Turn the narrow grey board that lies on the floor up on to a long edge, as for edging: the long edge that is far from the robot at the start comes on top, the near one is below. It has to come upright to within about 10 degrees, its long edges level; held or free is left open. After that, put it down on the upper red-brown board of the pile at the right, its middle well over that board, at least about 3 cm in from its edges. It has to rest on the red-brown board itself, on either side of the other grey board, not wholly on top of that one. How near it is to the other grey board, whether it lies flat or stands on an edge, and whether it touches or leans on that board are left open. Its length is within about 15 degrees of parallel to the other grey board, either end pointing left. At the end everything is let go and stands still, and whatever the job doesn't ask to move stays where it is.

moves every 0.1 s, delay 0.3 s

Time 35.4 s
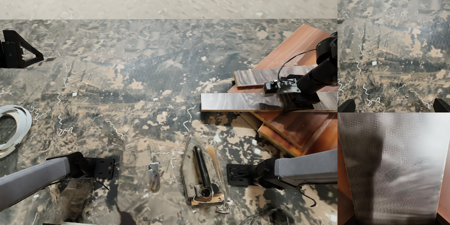C573 R601626298499599488504512599076 L412570307502588548600498498092

R500497493
R500497494
R500497494
R500497494
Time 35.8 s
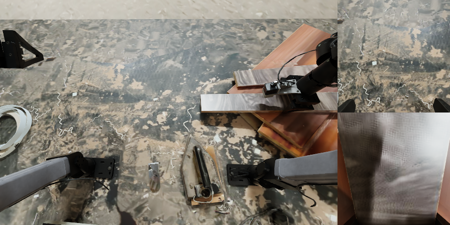C573 R601626297499599489503511599076 L412570307502588548600498498092

R500497494
R500497494
R500497494
R500497495
R500498496
R500498498
hold
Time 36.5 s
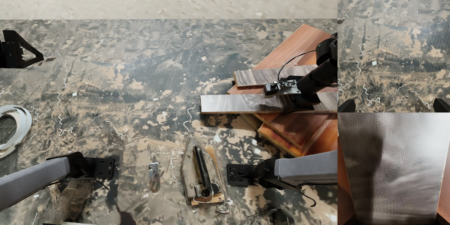C573 R601626296499599487502513599076 L412570307502588548600498498092

hold
hold
hold
R501499502501501499518
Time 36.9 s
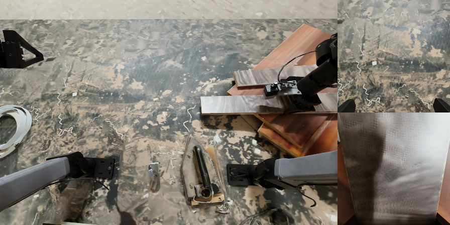C573 R601626296499599486501514599076 L412570307502588548600498498092

R501499503501501499518
R501491505501501500516
R499484510503501501500
R499468515509502502500
R499454517514502502500
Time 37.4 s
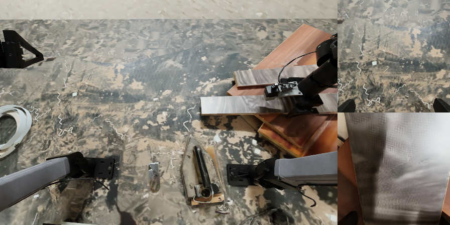C573 R602625294501599484501516599091 L412570307502588548600498498092

R498457516517502502500
R497466514517502503500
R496484513512502504500
R496494516509502505500
